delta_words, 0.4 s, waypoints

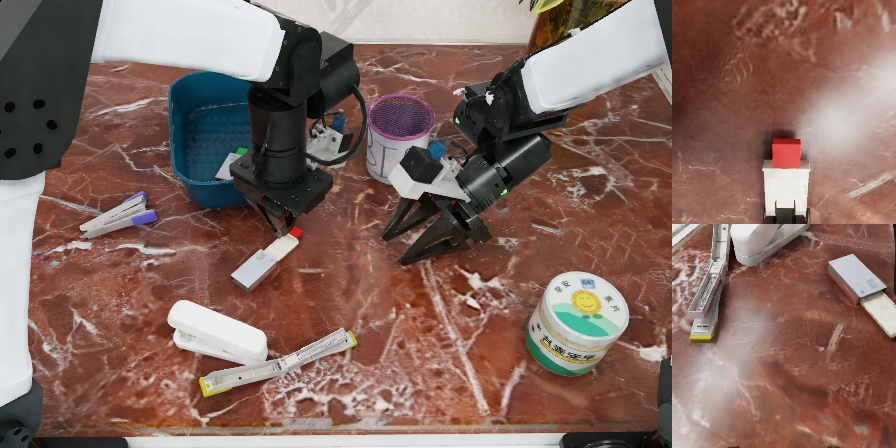R 86 522 415, -76 53 -37, -43 1 90, 38. L -54 529 448, -2 100 -2, 78 0 -62, 7. Camera 571, 2 76 65, 100 -2 0

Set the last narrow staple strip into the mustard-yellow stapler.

R right 0 tipaway 0 close 1 L left 15 up 68 near 67 tipaway 3 cw 10 tipright 4 close 3
